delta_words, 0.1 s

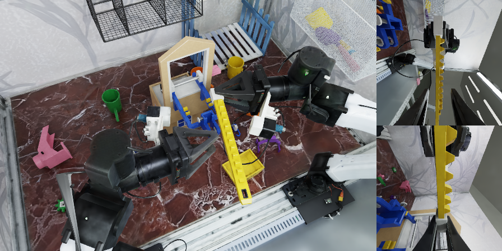R 69 470 361, -98 -7 -16, 6 -100 4, 16. L 40 458 235, 91 8 41, 6 -100 6, 41. Camera 857, 0 86 51, 100 0 0

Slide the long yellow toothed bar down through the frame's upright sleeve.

R close 16 L right 4 up 2 away 8 tipaway 1 ccw 1 tipright 1 open 1
